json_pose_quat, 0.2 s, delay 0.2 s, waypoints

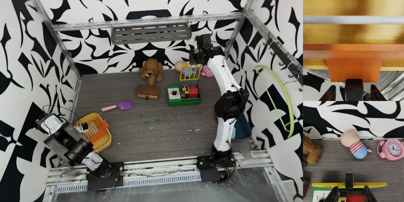R 532 -250 290, 69 0 -73, 0 -100 1, 32. L 159 487 81, 0 0 -100, -86 -52 0, 44. Camera -181 50 940, 56 -3 -83, -8 -100 -2
{"right": {"position": [0.532, -0.250, 0.290], "rotation": [0.002, 0.929, 0.001, 0.370], "gripper": 0.032}, "left": {"position": [0.159, 0.487, 0.081], "rotation": [0.001, -0.871, 0.492, 0.002], "gripper": 0.044}}

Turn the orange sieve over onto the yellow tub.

{"right": {"position": [0.527, -0.250, 0.295], "rotation": [0.001, 0.927, 0.000, 0.374]}, "left": {"rotation": [-0.001, -0.873, 0.488, -0.002], "gripper": 0.043}}
